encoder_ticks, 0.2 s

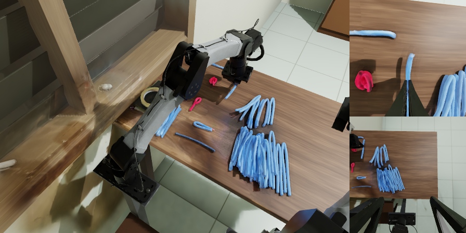R joints -12 76 97 -84 -7 -12, 270 -261 308, 48 2 -88, 2 -100 -1, 92. L joints -14 146 133 -60 -1 -17, 548 91 40, 30 -5 -95, 5 -100 6, 5. Camera -191 -83 734, 52 33 -79, 54 -84 0
1906,2908,3155,1093,1970,1911,92,1892,3707,3561,1369,2032,1854,5

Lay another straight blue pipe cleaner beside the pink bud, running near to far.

1906,2908,3155,1093,1970,1911,92,1900,3727,3592,1387,2056,1856,0
